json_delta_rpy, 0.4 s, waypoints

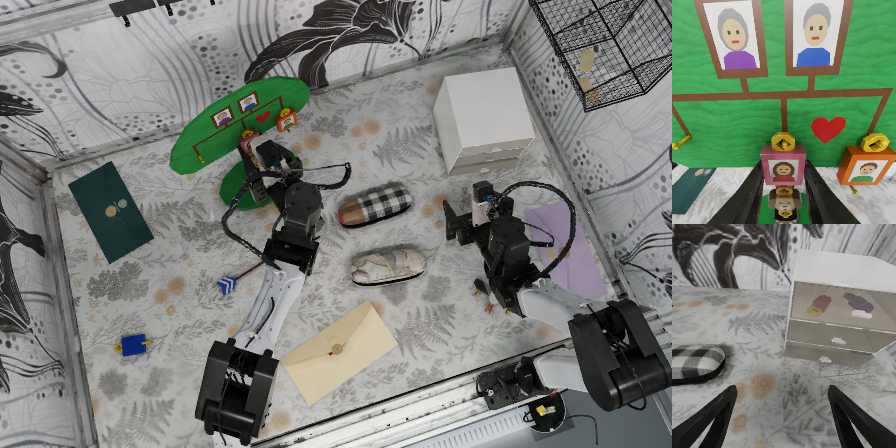R 372 -303 80, 90 -6 -43, -4 -100 6, 92. L 544 89 250, 96 28 -2, 28 -96 -3, 37. Camera 116 69 1112, 27 -9 -96, -31 -95 0

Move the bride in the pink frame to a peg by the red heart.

{"right": {"position": {"x": 0.2, "y": 0.0, "z": 0.3}}, "left": {"position": {"x": 3.3, "y": 0.3, "z": -0.2}, "rotation": {"roll": 0.0, "pitch": -0.1, "yaw": -1.2}, "grip": 0.00}}
